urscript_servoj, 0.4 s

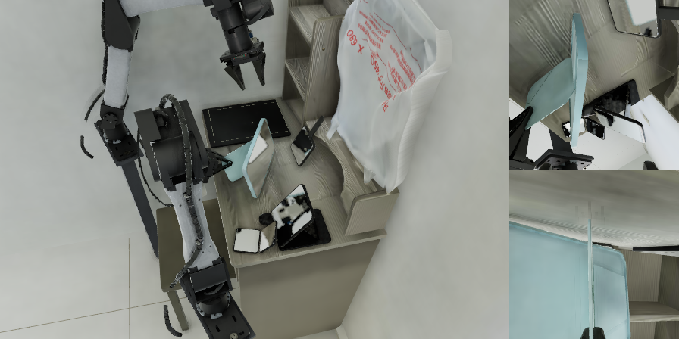R joints 79 109 58 -33 63 -106, 207 -18 76, 89 -11 -45, 6 99 -12, 2. L joints -32 110 119 -81 19 -81, 324 43 251, 8 -43 -90, 70 -61 36, 52. Camera -105 -642 832, 36 56 -75, 84 -54 0
servoj([1.3868, 1.8994, 1.0190, -0.5713, 1.1008, -1.8436]) # right
rq_move(250) # right
servoj([-0.5607, 1.9181, 2.0827, -1.4153, 0.3241, -1.4166]) # left
rq_move(114) # left

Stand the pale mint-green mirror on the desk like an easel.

servoj([1.3894, 1.8955, 1.0471, -0.4931, 1.2538, -1.8420]) # right
rq_move(255) # right
servoj([-0.5612, 1.9162, 2.0701, -1.4298, 0.3324, -1.4199]) # left
rq_move(112) # left
